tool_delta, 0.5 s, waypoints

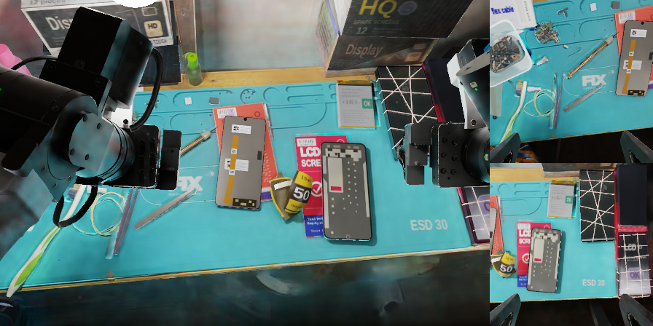R 263 454 188, -1 91 41, 100 -1 5, 95. L -121 483 177, 0 97 25, 100 1 -4, 95. Camera 653, 5 94 35, 100 -5 0

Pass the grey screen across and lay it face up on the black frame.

R486440539495500508500 L528585569499487505500
